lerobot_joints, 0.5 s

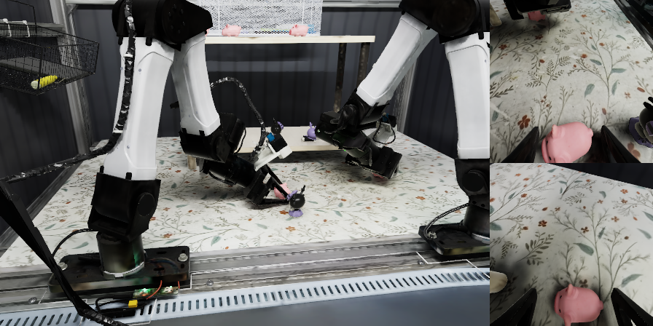R joints 28 108 47 -22 55 83, 323 -286 27, 44 -69 -58, -85 -52 -2, 81. L joints -35 111 35 29 46 36, 232 0 14, -1 -86 -51, -100 1 2, 67. Camera -445 175 364, 92 -12 -37, -13 -99 0
{"right_j1.pos": 28.3, "right_j2.pos": 108.3, "right_j3.pos": 47.0, "right_j4.pos": -21.8, "right_j5.pos": 55.1, "right_j6.pos": 83.1, "right_grip.pos": 86, "left_j1.pos": -35.1, "left_j2.pos": 110.6, "left_j3.pos": 35.3, "left_j4.pos": 28.9, "left_j5.pos": 46.3, "left_j6.pos": 36.3, "left_grip.pos": 71}

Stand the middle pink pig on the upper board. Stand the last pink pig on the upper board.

{"right_j1.pos": 28.0, "right_j2.pos": 110.4, "right_j3.pos": 46.9, "right_j4.pos": -20.5, "right_j5.pos": 54.9, "right_j6.pos": 83.1, "right_grip.pos": 63, "left_j1.pos": -35.7, "left_j2.pos": 111.0, "left_j3.pos": 35.1, "left_j4.pos": 30.9, "left_j5.pos": 44.8, "left_j6.pos": 35.1, "left_grip.pos": 59}
